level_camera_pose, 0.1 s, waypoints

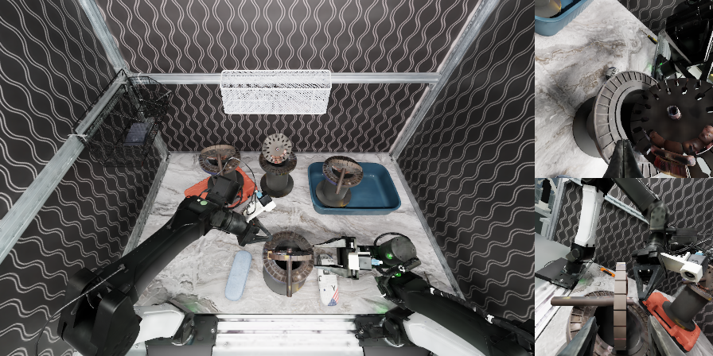R 133 573 200, -100 -7 -1, 2 -43 90, 47. L 1 604 266, 81 57 -10, 28 -54 -79, 2. Camera 800, 0 78 63, 100 0 0
R533643300400493499502457590047 L500651317581557490528446421002

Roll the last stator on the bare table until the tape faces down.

R533643300400493498502457590048 L500651317582556490527446420001
